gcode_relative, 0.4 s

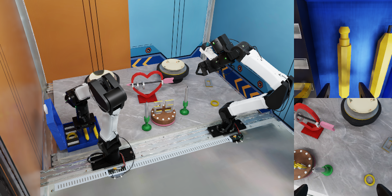R 185 -237 267, 67 19 -72, 26 -97 -1, 94. L 184 398 32, 4 2 -100, 5 -100 -2, 41. Camera -760 404 920, 75 -26 -60, -33 -94 0

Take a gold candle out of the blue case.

T2 G91 G1 X1.0 Y0.7 Z-5.6 A-0.7 B1.4 C0.0 S40.6
